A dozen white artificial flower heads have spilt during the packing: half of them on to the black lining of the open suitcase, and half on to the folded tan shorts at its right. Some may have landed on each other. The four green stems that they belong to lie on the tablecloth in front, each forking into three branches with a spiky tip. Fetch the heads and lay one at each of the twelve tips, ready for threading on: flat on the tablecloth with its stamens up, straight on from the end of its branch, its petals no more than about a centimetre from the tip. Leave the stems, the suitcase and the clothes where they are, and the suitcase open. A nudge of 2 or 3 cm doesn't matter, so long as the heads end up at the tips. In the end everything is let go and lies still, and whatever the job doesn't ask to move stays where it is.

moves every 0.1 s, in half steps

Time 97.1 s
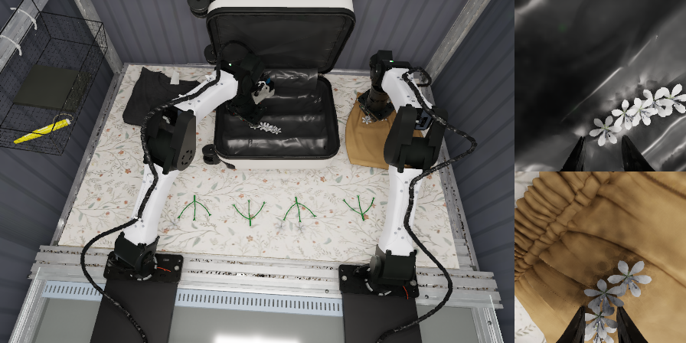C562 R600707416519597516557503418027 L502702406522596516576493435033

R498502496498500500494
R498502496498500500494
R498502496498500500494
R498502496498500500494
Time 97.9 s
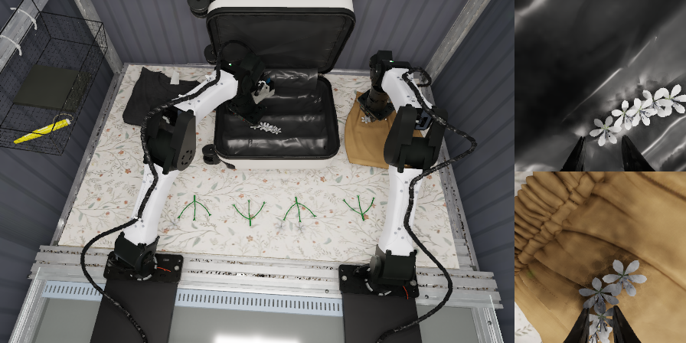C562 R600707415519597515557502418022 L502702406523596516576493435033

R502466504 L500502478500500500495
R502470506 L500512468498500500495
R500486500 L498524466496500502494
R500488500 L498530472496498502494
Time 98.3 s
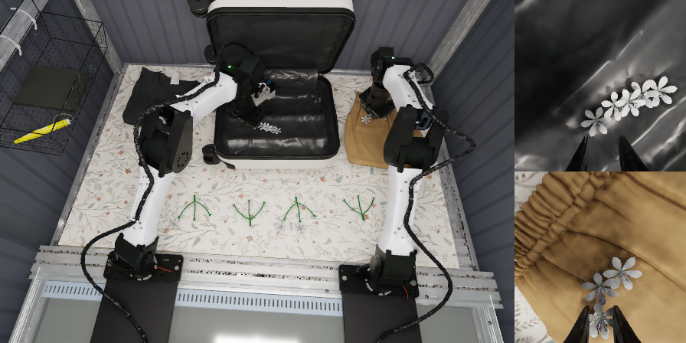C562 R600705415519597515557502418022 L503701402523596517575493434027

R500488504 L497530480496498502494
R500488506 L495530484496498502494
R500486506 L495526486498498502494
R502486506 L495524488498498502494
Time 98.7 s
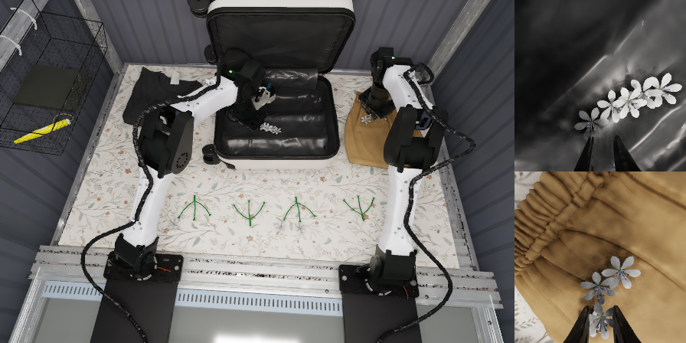C562 R600705415519597515557501418022 L503703401523596517575493435018

R503486508 L493526484496498502494
R501486508 L493528484494500504494
R501486508 L491530483492500505495
R501488508 L491530483490500505495
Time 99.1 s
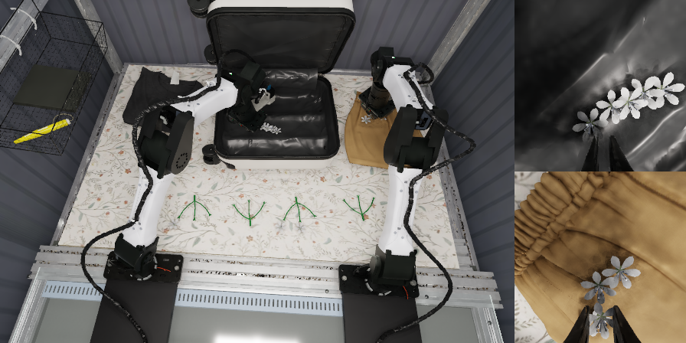C562 R600705415519597515557501418022 L503704401524596517575493435010

R501488508 L491530489492500505500
R503488508 L492528495492500505500
R500488506 L492528501492500505500
R500490506 L494528506492500505500
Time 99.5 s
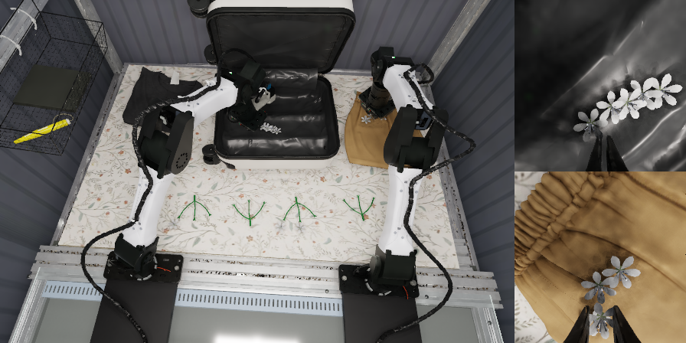C562 R600705415519597515557502418022 L503703402524595518575493435006

R502490506 L495532510492500505500
R500490506 L492546507490500507500
R500490506 L488556503487500509500
R502490506 L484556505487500509500
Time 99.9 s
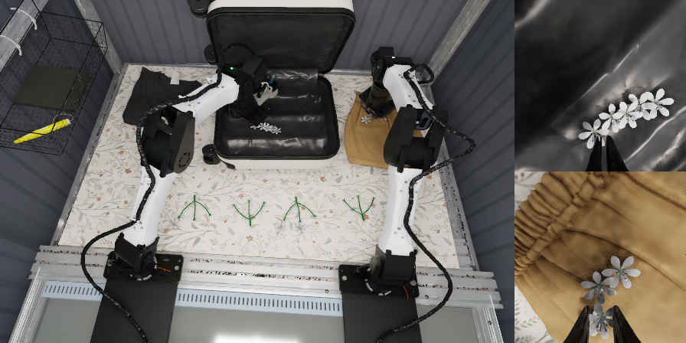C562 R600705415519597515557502418022 L505701405525595520575494434006

R500490506 L484550507488500507500
R500490506 L482546507488500507500
R500490506 L482546501488500507500
R502488506 L484546497488500507500
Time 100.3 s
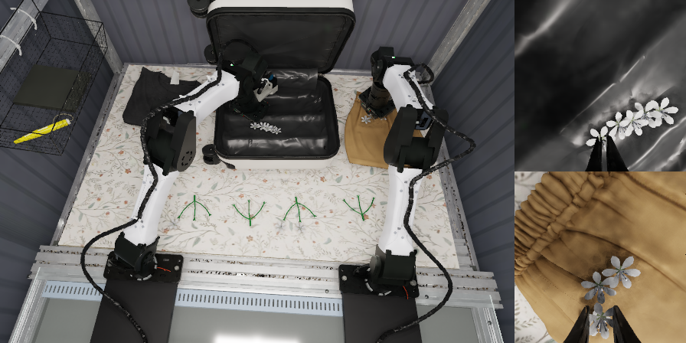C562 R600705415519597515557502418022 L505700408525594521576494435006

R502488506 L485546489488502507500
R500490506 L487542489490502507500
R500490506 L487534491492500507500
R502490506 L487528491492500505500
R502490506 L487528491492500505500
R502490506 L487522493492500505522
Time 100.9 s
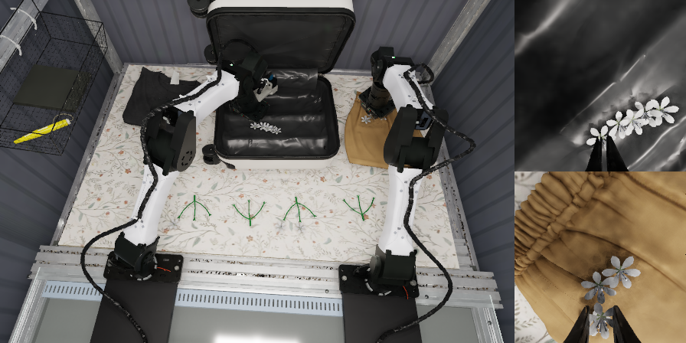C562 R600705415519597515557502418022 L505700408525595521576494435010

R500490506 L488518495494500504522
R500490506 L488512497494500504513
R500490506 L488510503496500504507
R502490506 L489508509496500502507
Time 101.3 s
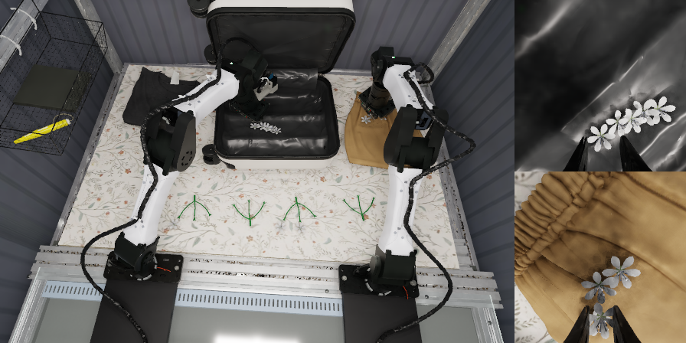C562 R600704415519597515557502418022 L505698408526594521576494435032

R500490506 L486516507494500504500
R500492504 L484526503492500505500
R500494502 L484538497490502507500
R502494502 L483548491488502507500
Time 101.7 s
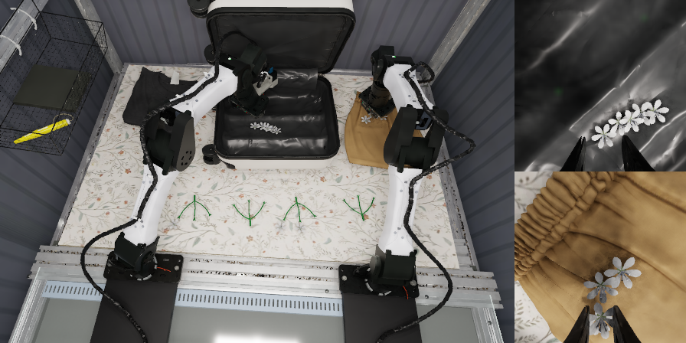C562 R600704416519597516557502418022 L505695410527594523576495435033

R500494502 L485548491488502507500
R500496502 L485548493488500507500
L485548493488500507500
L487548493488500507500
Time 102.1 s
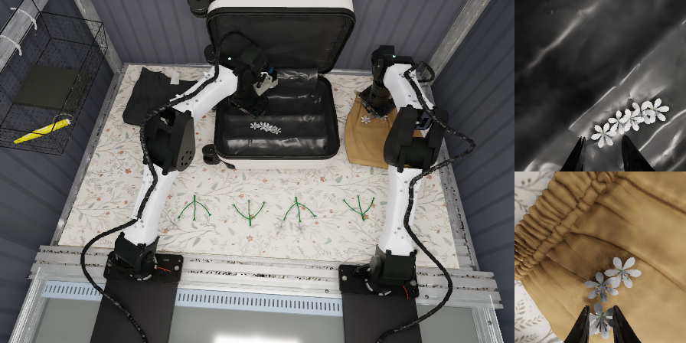C562 R600704416519597516557503418022 L505695410526594523575495434033

L487548493490500507500
L488548495490500507500
L488548495490500507500
L488548495490500507500
L488548495490500507500
L488548495490500507500
L488546495490500505500
L488536495492500505500
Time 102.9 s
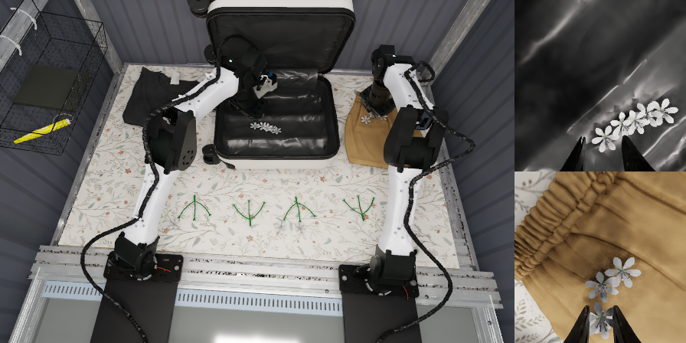C562 R600703416519597516557503418022 L504699409525595521576494435033

L492520495
L496512494
L496510494
L496510494
L496510494
L498510494
L496510494
L496510494
L498510494
L498510494
L495510486494500502500
L493510480492500503500
L490510477492500505500
L492508475492500505500
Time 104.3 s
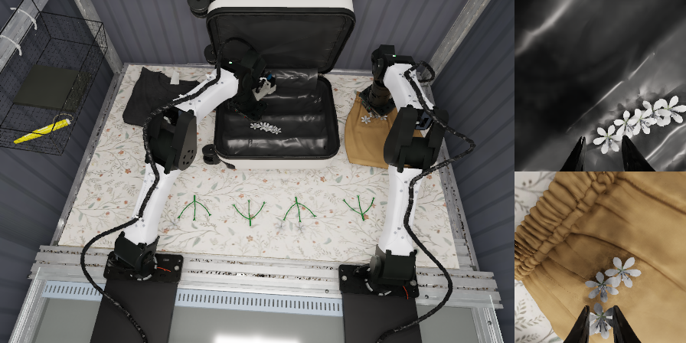C562 R600703416519597516557503418022 L503701408524595518576494435033

L494506476494500502500
L495504480496500502500
L497498484
L501486492
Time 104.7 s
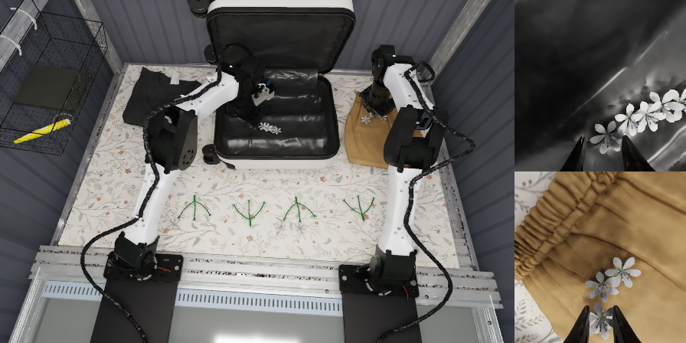C562 R600703416519597516557503418022 L502705406521597514576493435033

L506480496
L506480496
L504478498
L504478498
L504478498
L506478496
L506478496
L504480498
L502478500
L502478500
L502478500
L504478498
L504478498
L504478498
L502476500
L502476500
L502476500
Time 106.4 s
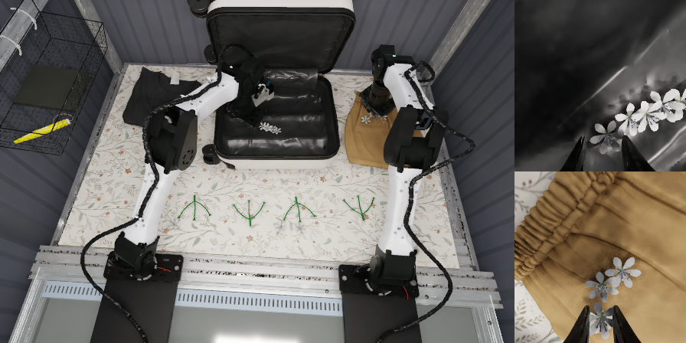C562 R600703416519597516557503418022 L502705405521597514576493435033

L502478500
L502480500
L502480500
L502480500
L502482502
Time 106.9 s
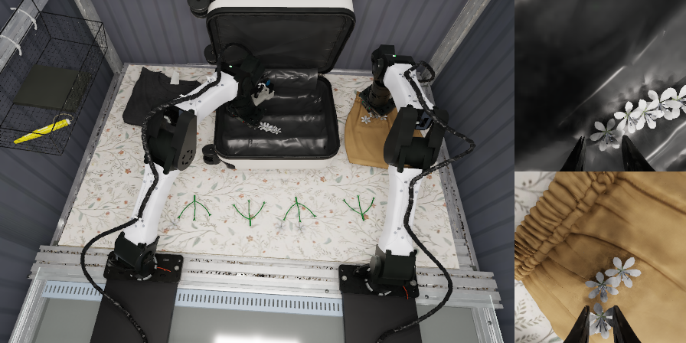C562 R600703416519597516557503418022 L502704405522596515576493435033

L502486502
L502488500
L502488500
L504494496500500500500
L505498492
L505506490498500500500
L505514490496500500500
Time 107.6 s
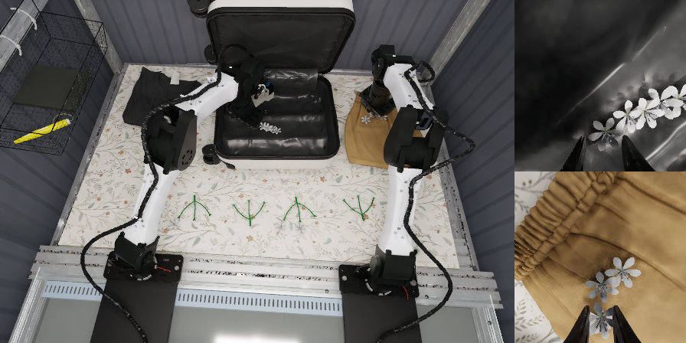C562 R600703416519597516557503418022 L502705405521597514576493435033

L508508493
L506512496496500500500
L506518496
L506518496
L506522496
L506528496494500502500
L506530496494500502500
L506532494492500503500
L506532494492500503500
L506532494492500503500
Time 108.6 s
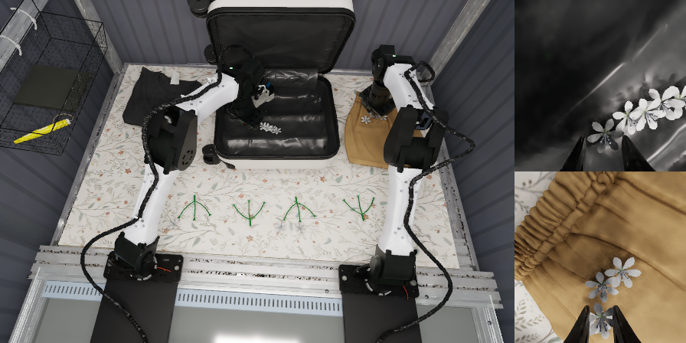C562 R600703416519597516557503418022 L502706405521597514576493435033

L506528496494500502500
L506526496494500502500
L506526496
L506526496
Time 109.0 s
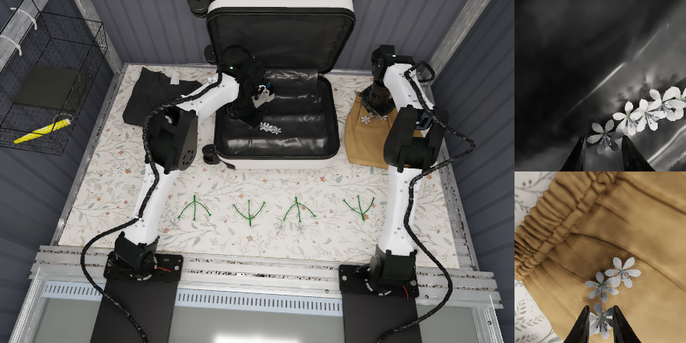C562 R600703416519597516557503418022 L502706405521597514576493435033

L506526496
L506526496
L506526496
L504526496
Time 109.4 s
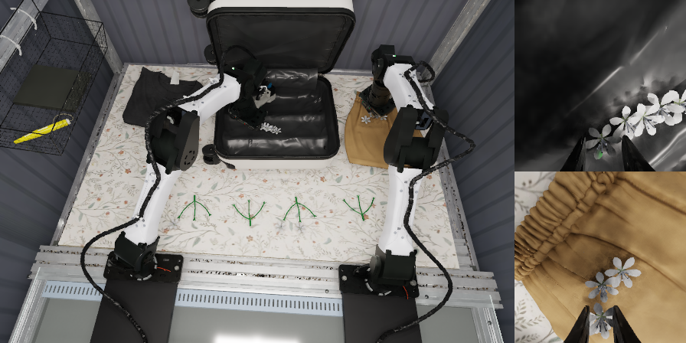C562 R600703416519597516557503418022 L503707405521597513575493435033

L498520494
L496518494
L496518494
L496518494496498500495
L496518494496498500495
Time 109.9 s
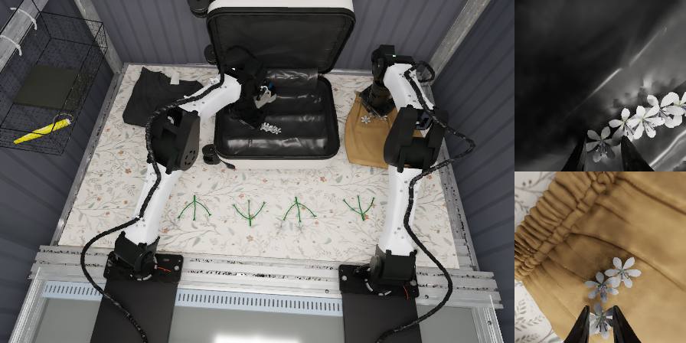C562 R600703416519597516557503418022 L503707405521597513576492435031

L496518494496500502494
L493518492494500502494
L493518492494500502494
L493518492494500502494
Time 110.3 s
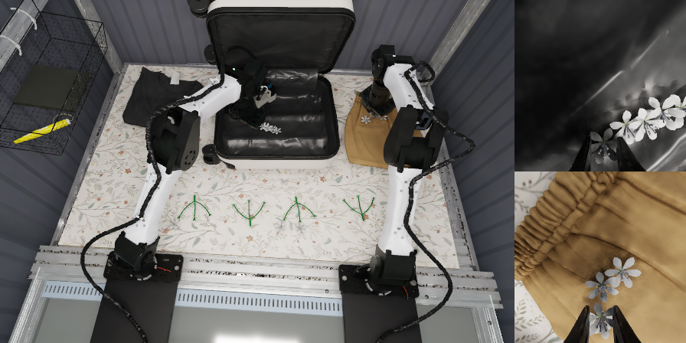C562 R600703416519597516557503418022 L503707405521597514576493435023

L495518490494500502494
L495518490494500500494
L495516490494500500495
L495518490494500500495
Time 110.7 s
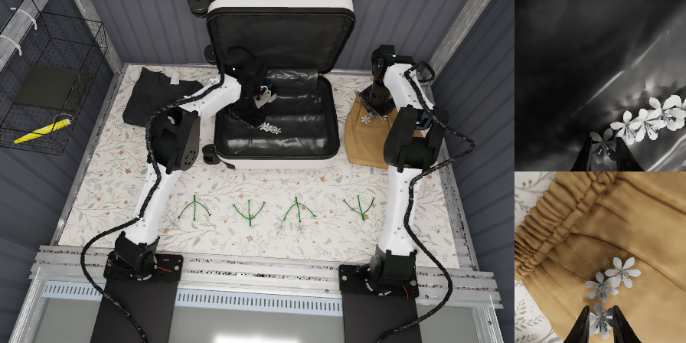C562 R600703416519597516557503418022 L503707405521597514576493435022

L494488494494500500507
L494458500494500500500
L494458500494500500500
L494466496
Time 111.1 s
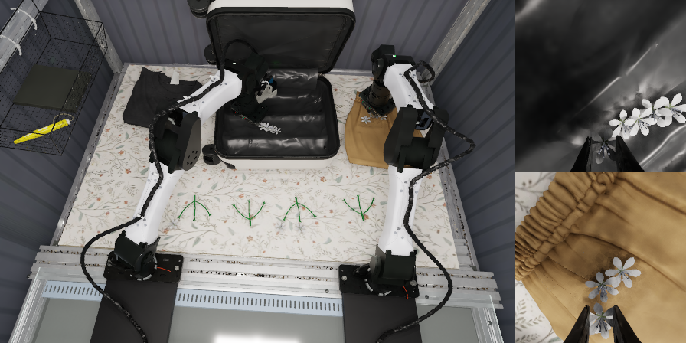C562 R600703416519597516557503418022 L504703407521597514576493435022

L491488487492500501500
L491498485492500503500
L493496490
L496494496
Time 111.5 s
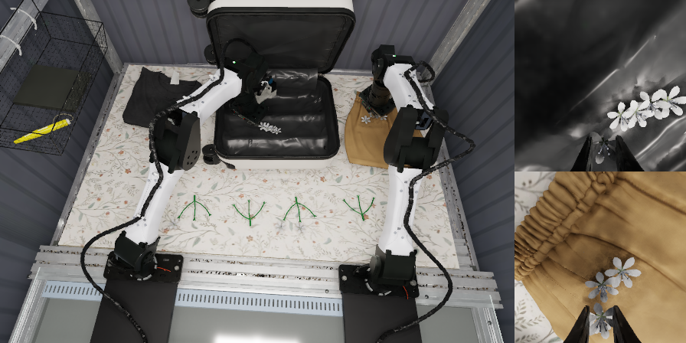C562 R600703416519597516557503418022 L503703405520597512576493435022

L496494500
L496494500
L496494500
L496494498
L496494498
L496494500
L496494500
L496494500
L498494498
L496494500
L498494500
L498494500
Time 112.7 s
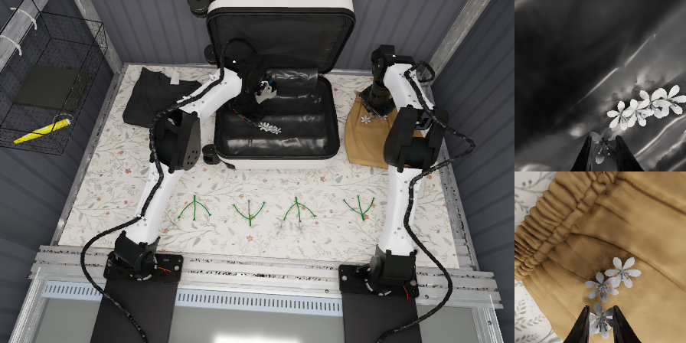C562 R600703416519597516557503418022 L503702405519597512576493435022

L500494500
L500496498
L498496498
L498496500
L498496500
L498496498
L500496498
R500486498 L498486496
R498472496 L498474496
R491450481 L493454488
R484434467 L491438485
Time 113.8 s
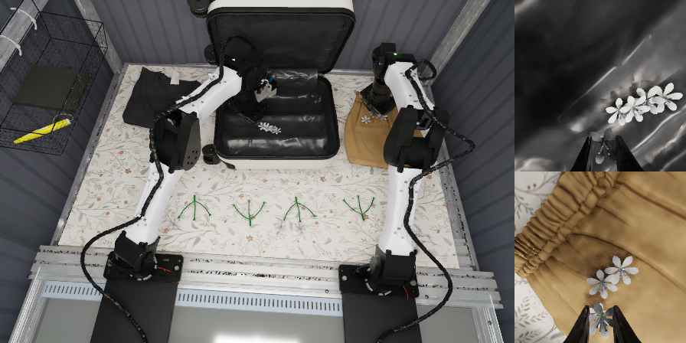C562 R600702416519597515557502418022 L503701405519598511576492435022

R469420438500496500500 L482424467
R456398419502492500500 L477400456
R448396414508482499500 L470386444506498496500
R446404426512476499500 L465386436508494495500
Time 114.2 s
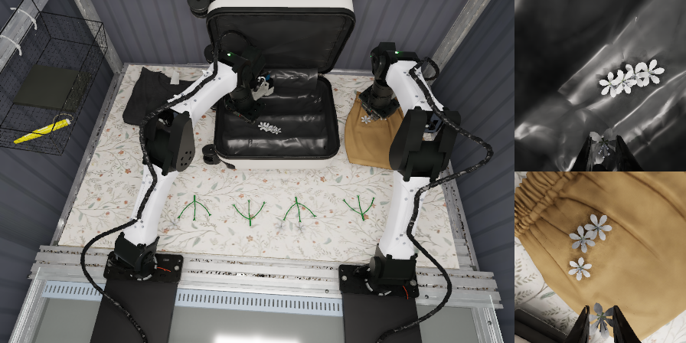C562 R595691403518597514560500420022 L499692399518598510576492436022

R455430433512474497500 L465406436506492496500
R457450435510468497500 L465426434506490498500
R455462433510464499500 L465440430506488498500
R457462439512464499500 L465448434508488499500
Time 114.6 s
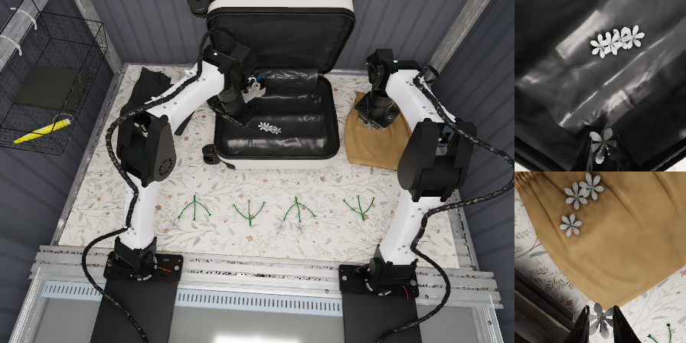C562 R588686391517597517571499430022 L494683387518598510579492439022

R456460445514462501500 L465446436512486497500
R454464447514460501500 L463448436514484497500
R454472449512460501500 L463456438512484497500
R452478447512458503500 L461464437512482499500
